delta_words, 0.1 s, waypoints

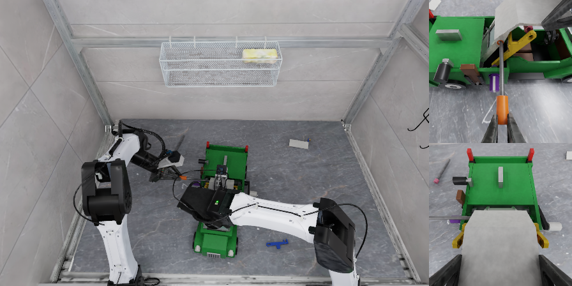R 15 743 390, 10 68 72, 99 0 -14, 84. L -133 774 475, 78 62 -11, -14 0 -99, 12. Camera 899, 0 78 63, 100 0 0

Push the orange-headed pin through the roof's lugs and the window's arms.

R right 0 tipaway 1 close 41 L right 10 up 1 away 1 tipaway 1 close 12
